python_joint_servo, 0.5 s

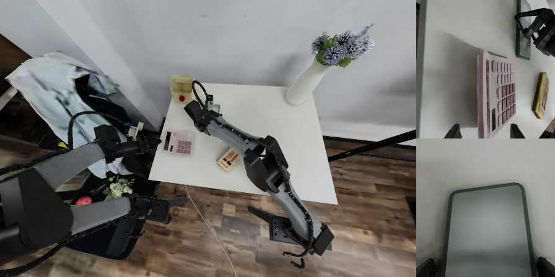R joints 48 153 129 -37 33 44, 474 85 14, 68 -5 -73, -7 -100 0, 93. L joints 29 85 36 -28 53 7, 278 309 66, 50 -64 -58, 2 -67 74, 46. Camera 97 12 614, 38 10 -92, 12 -99 -6
right.servo_j([0.844, 2.665, 2.258, -0.645, 0.570, 0.761])
right.gripper.move(0.093)
left.servo_j([0.504, 1.490, 0.627, -0.481, 0.929, 0.129])
left.gripper.move(0.046)

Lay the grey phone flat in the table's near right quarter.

right.servo_j([0.841, 2.667, 2.242, -0.651, 0.563, 0.758])
right.gripper.move(0.039)
left.servo_j([0.505, 1.490, 0.626, -0.482, 0.930, 0.131])
